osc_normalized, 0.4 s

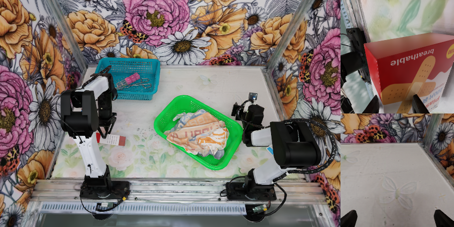R 384 -338 99, 92 -21 -33, -19 -98 7, 92. L 221 322 98, -60 7 -80, 79 -12 -60, 38. Camera -183 27 888, 55 1 -84, 1 -100 0

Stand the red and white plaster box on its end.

[0.000, 0.000, 0.000, 0.000, 0.000, 0.000, -1.00, 0.291, -0.035, 0.018, -0.049, -0.365, 0.002, -0.26]
